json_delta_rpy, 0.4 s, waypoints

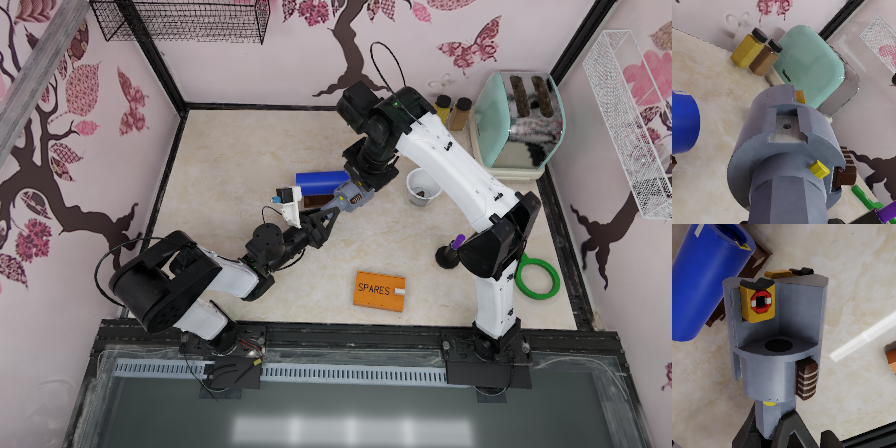R 302 -8 237, 12 21 -97, -70 -68 -23, 27. L 275 59 154, 71 -70 -6, -50 -56 66, 34. Camera -130 20 875, 46 3 -89, 3 -100 -2

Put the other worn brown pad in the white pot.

{"right": {"position": {"x": 5.1, "y": 5.7, "z": -14.9}, "rotation": {"roll": -1.5, "pitch": 0.1, "yaw": -1.1}}, "left": {"position": {"x": 0.5, "y": -0.7, "z": 0.6}, "rotation": {"roll": -10.1, "pitch": 8.3, "yaw": -0.5}, "grip": 0.00}}
